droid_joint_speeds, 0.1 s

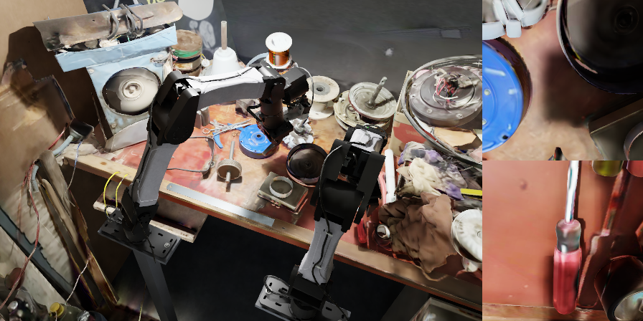R joints -1 98 66 -62 16 -23, 277 -277 70, -9 -25 -96, 40 -90 20, 41. L joints -32 117 104 -65 -1 2, 376 2 124, 18 -8 -98, -56 -83 -4, 16. Camera -400 -253 999, 58 27 -77, 43 -90 0

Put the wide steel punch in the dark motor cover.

[0.00, 0.00, 0.00, 0.00, 0.00, 0.00, 0.54, -0.12, 0.20, 0.22, 0.12, -0.03, -0.22, 1.00]
